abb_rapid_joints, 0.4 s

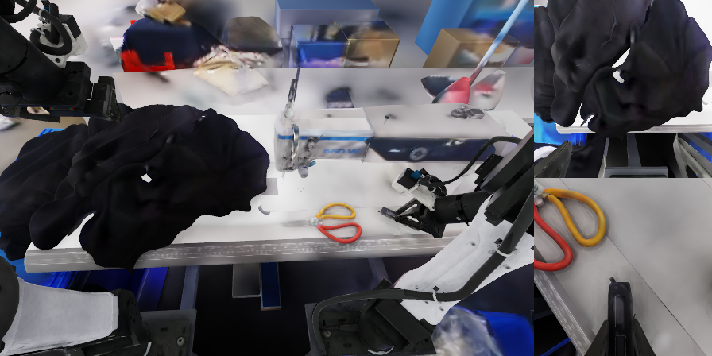R joints -52 102 54 -51 -36 -107, 233 -357 40, 40 46 -80, 78 -62 4, 18. L joints 11 78 98 -84 5 12, 278 262 310, 45 1 -89, -1 -100 -1, 92. Camera -80 -9 565, 64 -5 -76, -5 -100 2
T_ROB_R: MoveAbsJ [-52.2,101.9,54.1,-51.0,-36.2,-107.0], vmax, fine, tool0;
T_ROB_R: g_MoveTo 18.3;
T_ROB_L: MoveAbsJ [11.4,77.8,97.6,-83.9,5.3,11.6], vmax, fine, tool0;
T_ROB_L: g_MoveTo 91.8;

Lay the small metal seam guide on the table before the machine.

T_ROB_R: MoveAbsJ [-58.5,113.6,66.8,-53.5,-35.8,-105.8], vmax, fine, tool0;
T_ROB_R: g_MoveTo 11.1;
